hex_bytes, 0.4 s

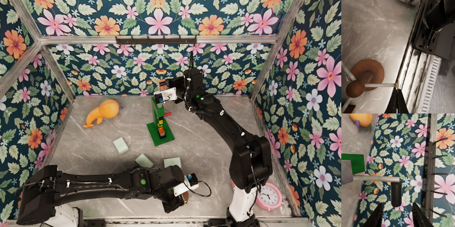R -15 562 627, -57 33 75, -14 -94 31, 40. L 34 761 200, 55 83 -5, 30 -25 -92, 1. Camera 885, -1 77 64, 100 1 0

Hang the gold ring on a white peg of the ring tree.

8008008008008008009157FC76B7FF800800800FFF
